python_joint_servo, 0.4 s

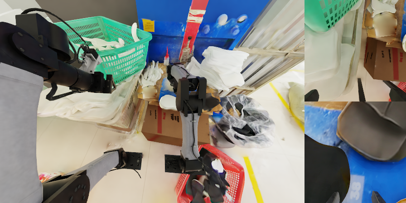R joints 8 140 121 -76 33 96, 460 -200 38, -2 -55 -84, -100 -3 5, 43. L joints 13 76 100 -84 8 12, 274 218 311, 49 0 -87, 0 -100 0, 92. Camera 47 -17 583, 51 7 -86, 6 -100 -4
right.servo_j([0.133, 2.451, 2.107, -1.319, 0.584, 1.682])
right.gripper.move(0.043)
left.servo_j([0.234, 1.327, 1.738, -1.471, 0.131, 0.209])
left.gripper.move(0.092)

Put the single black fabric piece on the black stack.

right.servo_j([0.119, 2.465, 2.069, -1.210, 0.580, 1.650])
right.gripper.move(0.042)
